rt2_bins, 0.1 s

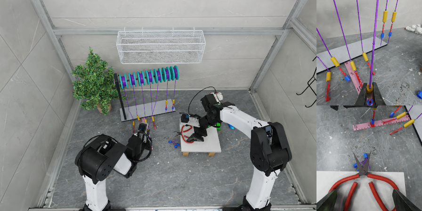R 355 -85 102, 0 62 -79, 100 -1 -1, 84. L 378 119 78, 91 -33 -26, -34 -94 0, 11. Camera -120 71 895, 64 -1 -77, -1 -100 0

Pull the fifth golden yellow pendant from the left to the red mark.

0 128 128 128 128 128 128 27 136 122 128 128 128 128 237
